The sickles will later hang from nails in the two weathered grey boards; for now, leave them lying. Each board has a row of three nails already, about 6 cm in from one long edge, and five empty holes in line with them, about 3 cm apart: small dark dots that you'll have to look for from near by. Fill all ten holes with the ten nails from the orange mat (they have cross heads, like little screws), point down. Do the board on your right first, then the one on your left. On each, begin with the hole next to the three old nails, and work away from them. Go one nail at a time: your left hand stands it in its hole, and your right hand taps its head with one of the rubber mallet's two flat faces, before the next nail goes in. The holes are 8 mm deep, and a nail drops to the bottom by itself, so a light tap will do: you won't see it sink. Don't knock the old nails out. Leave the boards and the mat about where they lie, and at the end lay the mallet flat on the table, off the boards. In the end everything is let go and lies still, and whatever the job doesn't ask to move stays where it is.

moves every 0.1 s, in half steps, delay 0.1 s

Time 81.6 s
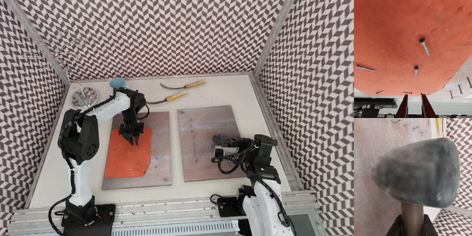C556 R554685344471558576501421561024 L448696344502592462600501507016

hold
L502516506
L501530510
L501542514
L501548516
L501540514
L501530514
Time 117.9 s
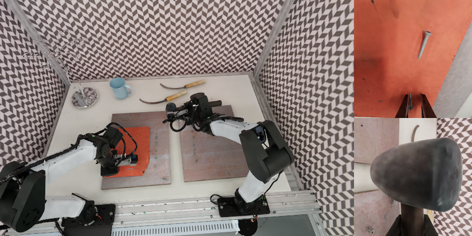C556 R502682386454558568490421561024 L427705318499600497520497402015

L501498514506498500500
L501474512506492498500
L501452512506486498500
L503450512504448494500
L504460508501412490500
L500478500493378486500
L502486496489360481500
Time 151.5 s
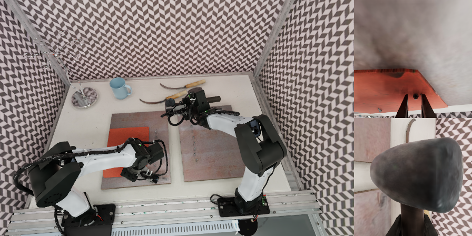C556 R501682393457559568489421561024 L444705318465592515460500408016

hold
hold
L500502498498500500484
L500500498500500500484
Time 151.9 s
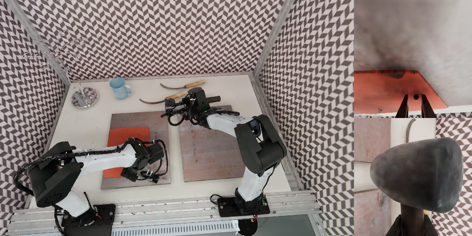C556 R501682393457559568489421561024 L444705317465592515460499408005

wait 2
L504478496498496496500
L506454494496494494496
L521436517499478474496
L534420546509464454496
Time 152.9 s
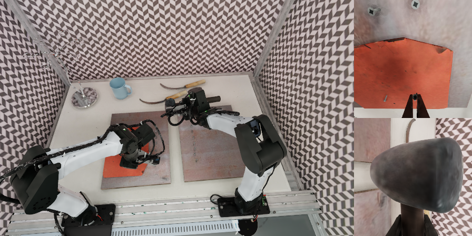C556 R501682393457559568489421561024 L448694327491599511493510401005

L557442597522446423496
L562440606527448419496
L562438612529450415496
L560436615531452414496
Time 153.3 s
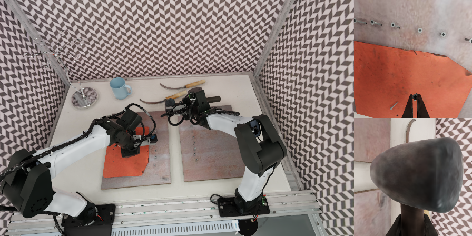C556 R501682393457559568489421561024 L453690341520596520527514405005

L556438615533456414496
L555434619537460414496
L552436617539466416496
L548438617540470420496
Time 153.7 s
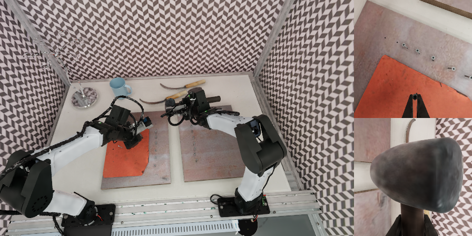C556 R501682393457559568489421561024 L457689354545581537554508416005

L542456606538476430496
L537474594533482440496
L546500569526494457496
L555516549524502471496
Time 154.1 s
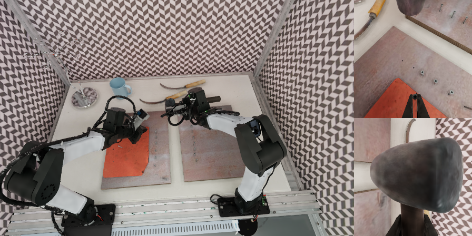C556 R501682393457559568489421561024 L461693364559565548565497424005

L556516531519508481496
L551514521517510487496
L537488520519506489496
L523478519517504491496
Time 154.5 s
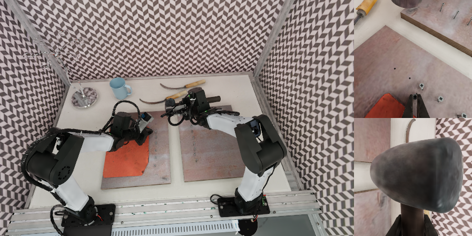C556 R501682393457559568489421561024 L467701366564561548563495422005

L513478515512502495496
L511478515512502495496
L511478515512502497496
L509478515512500497496
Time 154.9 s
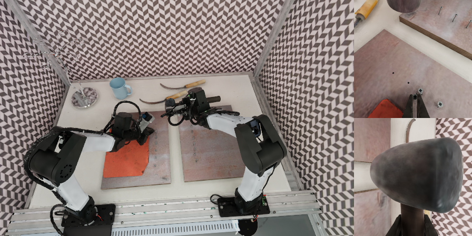C556 R501682393457559568489421561024 L467700366564559548562496422005

L509482513510500497496
L505484510508500496496
L504490508
L500494506
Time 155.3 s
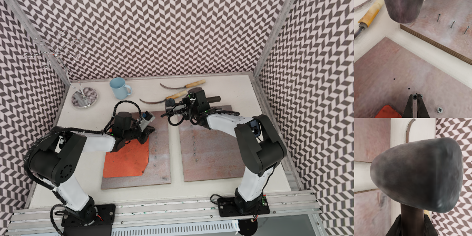C556 R501682393457559568489421561024 L468698367566556550562498421005

L500498502
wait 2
L502504508500500502496
L505506514502502502496
L507506520
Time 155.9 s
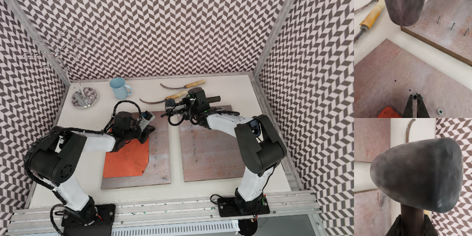C556 R501682393457559568489421561024 L469699368566556550562498422005

L509502523
L507496520
L505494514
L503494510
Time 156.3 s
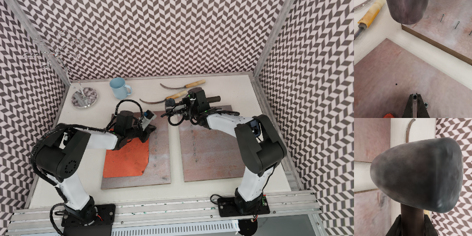C556 R501682393457559568489421561024 L469700370566557550562497422005

L502494508
L502494508
L502494508
L502494508
L502496504
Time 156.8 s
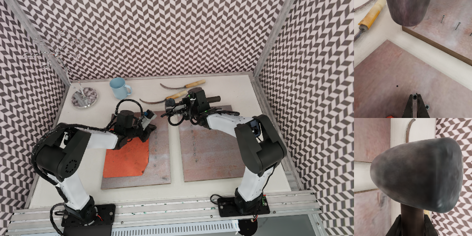C556 R501682393457559568489421561024 L470700371566556550562498421005

hold
hold
hold
L500502500498500502496
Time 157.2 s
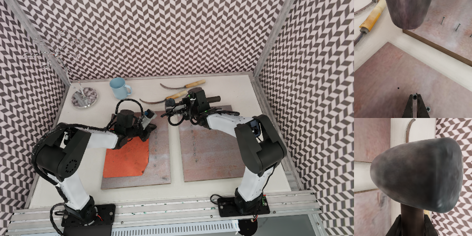C556 R501682393457559568489421561024 L470699371566556550561499421005

L500506500
L500508500
L498512498
L498512498
L498510498496500502496
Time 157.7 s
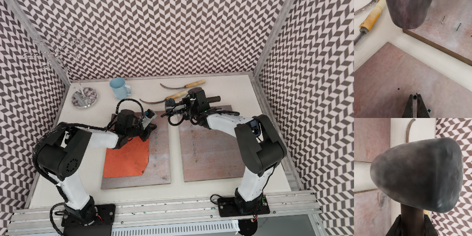C556 R501682393457559568489421561024 L470700371566556550561499421005

L498510498
L498508500
L500510500
L500510500496500502496
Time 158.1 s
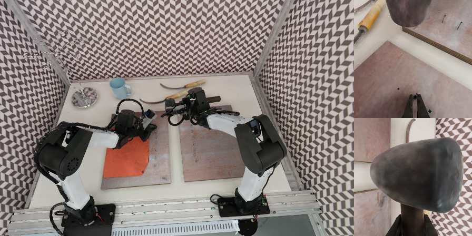C556 R501682393457559568489421561024 L470701372566557550561499421005

L500512498
L500508500
L500506500
L500504500
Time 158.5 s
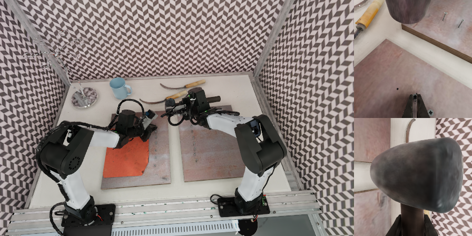C556 R501682393457559568489421561024 L470702372566557549561498421005

hold
hold
hold
hold
hold
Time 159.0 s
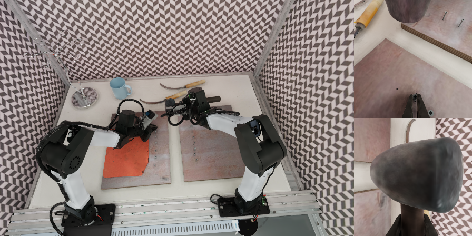C556 R501682393457559568489421561024 L470702372566558549561498421005

hold
L498502500498498500514
L498502500498498500509
L498502500498498500506
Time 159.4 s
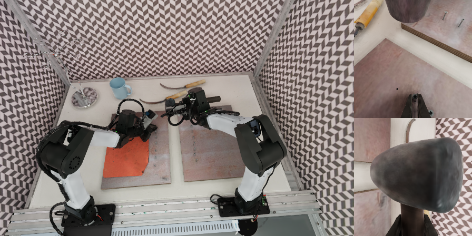C556 R501682393457559568489421561024 L470702372566558549561498421015

hold
hold
hold
hold
hold
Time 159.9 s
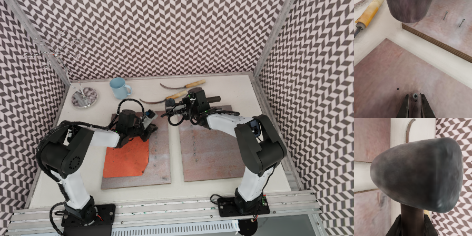C556 R501682393457559568489421561024 L470702372565558549561498421014

hold
L488478491
L477454483496498500500
L462438472476484497500
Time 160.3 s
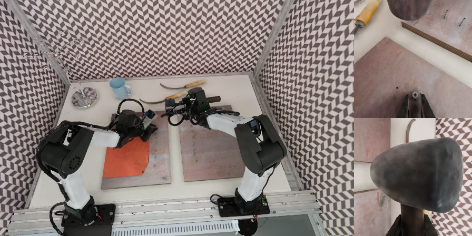C556 R501682393457559568489421561024 L470702371565560547561496421014

L450428465458470492500
R477500487500496500490 L442446461438458491500
R451500473500490500490 L442468459426450492500
R422500456500482500490 L438486455418444491500
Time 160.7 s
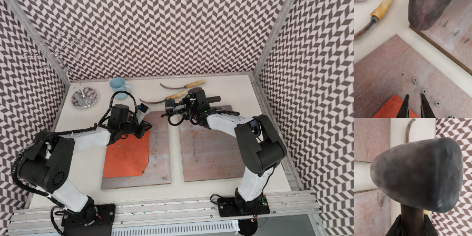C556 R500682392457559568489421561024 L463691368560566545573478435014

R393500436498474500490 L437494446416440493500
R401500438498476500490 L435496444416436493500
R421500452498482500490 L437494444418434495500
R459526476494492496490 L437494444422432496500
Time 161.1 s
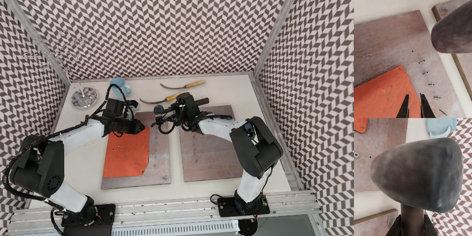C556 R484682382447559561480421558024 L454690363550580532586457473014

R482550493488498493490 L439496445424432498500
R494574500485502489490 L439500443424430500500
R498596500481502485490 L439504443424430502500
R500604496479502485490 L439514443422430504500
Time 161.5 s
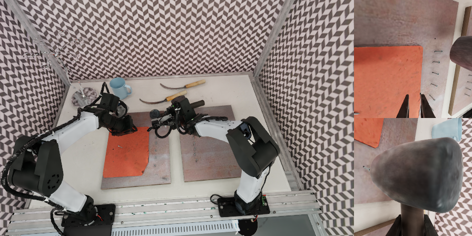C556 R483688380449563558477424561024 L446688359543588520587454518014

R500600496479500485490 L439524439420428506500
R498572496485500489490 L439528437421428510500
R500562494487500489490 L441526437423428512500
R500504494496500498490 L445524439427432512500
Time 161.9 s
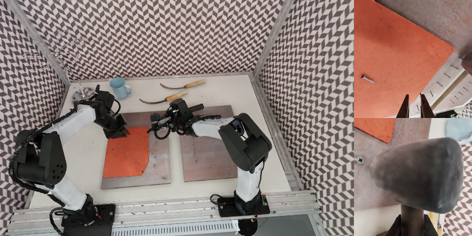C556 R483693381450565557476426563024 L437692354537593502573470561014

R498448500508500504490 L447524441431434512500
R498428500512500509490 L457518446441448511500
R496408500515500511490 L467512452453460511500
R517434523510504507490 L482502461467476508500
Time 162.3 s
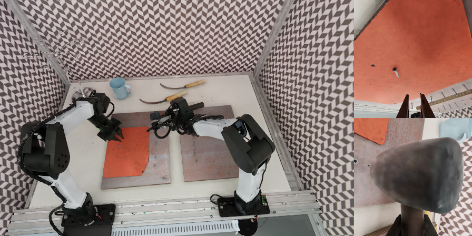C556 R483684381447560560479422559024 L431696350534593488553492584014

R538474544504510502490 L490498467478486505500
R560504569498516498490 L492496471484492503500
R571512584496520496490 L493496476486494503500
R562514578494516496490 L493496476488496503500
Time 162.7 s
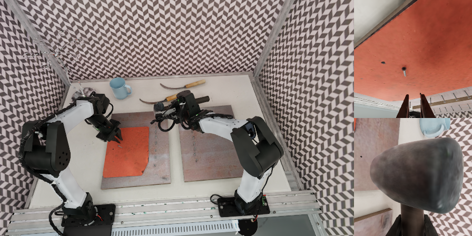C556 R492678390452556567487420558024 L430696349534593486549496587014

R548522565494510494490 L493496476488498501500
R534528542492504494490 L493498480490498501500
R522532529490502493490 L495498486492500502500
R505530516490498495490 L498500492
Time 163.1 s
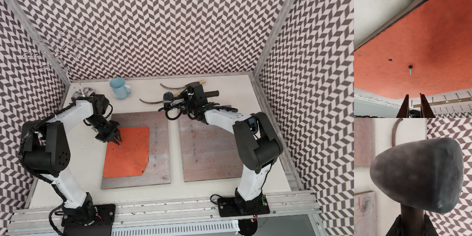C556 R501677399459556572491419558024 L429696346533593482548500588014

R496526508492496498490 L500500496
R490524503492494498490
R490524503494494498490
R490524503494494498490
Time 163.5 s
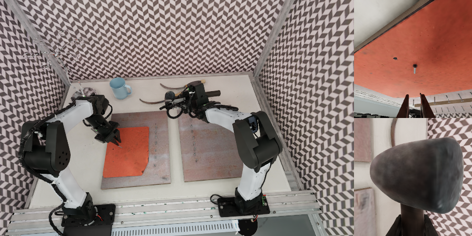C556 R501678400459557571492420559024 L429695346533593480548502588014

R490524503494494498490
R492522502494496498490
R496514500
R498504500
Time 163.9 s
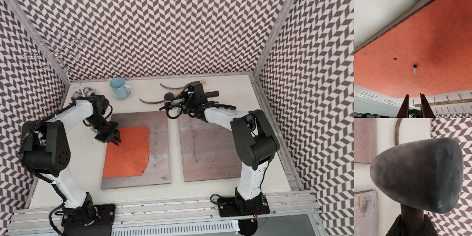C556 R500681400458559569490421561024 L429695346533592480548502588014

hold
hold
hold
hold
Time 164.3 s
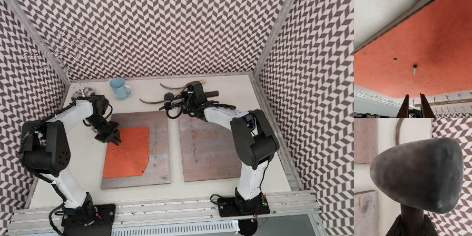C556 R500680400458559569489421561024 L429695346533592480548502588014

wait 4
L496514504
L490528507
L486542507
L482548507500502500500
L482542503
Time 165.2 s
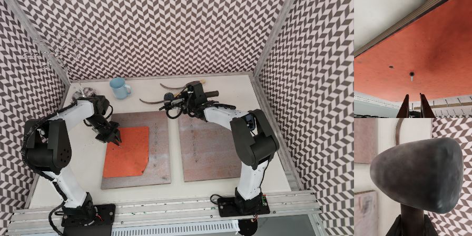C556 R500681400458559569489421561024 L428700348533593481548501588014

L486534499
L492524498
L494520494
L496516492
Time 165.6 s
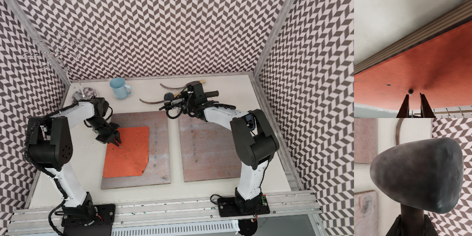C556 R500681400458559569489421561024 L427703349532593481549501587014

L495512490
L495512490
L495512490
L497512490
L497510490
L498508494
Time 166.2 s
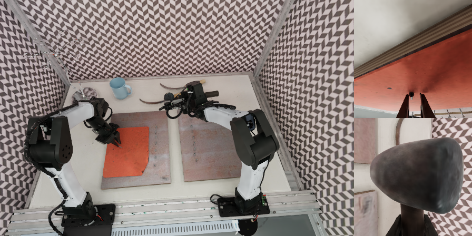C556 R500681400458559569489421561024 L426704348533593480549501587014

hold
hold
hold
L500502498500500500487
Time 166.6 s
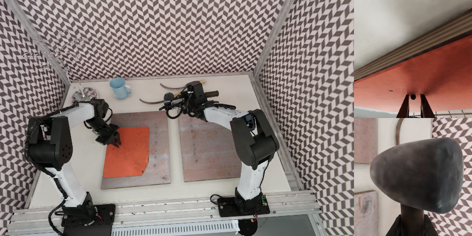C556 R500681400458559569489421561024 L426704348533592480549501587014

L500500498500500500487
L500500496
L500500496
L500474502506508500500
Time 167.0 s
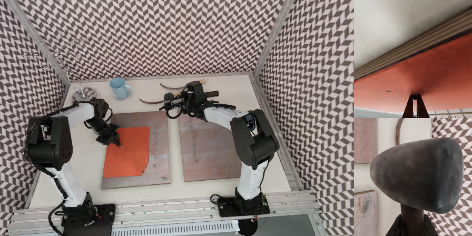C556 R500681400458559569489421561024 L427704348533592481549500587004

L501446510512514499497
L514428529532532498497
L531410550554546497497
L544406565574558496496
